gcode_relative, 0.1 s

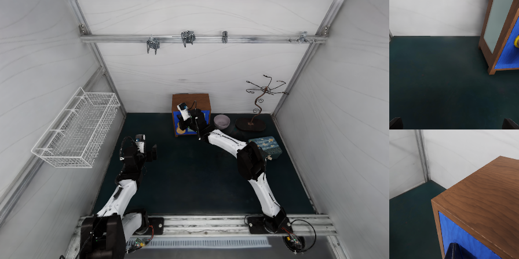R 526 148 215, 70 67 -24, 69 -72 1, 0. L 349 314 165, 93 -5 -37, -5 -100 0, 94. Camera -130 65 883, 64 -1 -77, -1 -100 1

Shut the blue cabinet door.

T2 G91 G1 X0.0 Y0.0 Z0.0 A0.0 B0.0 C0.0 S94.3
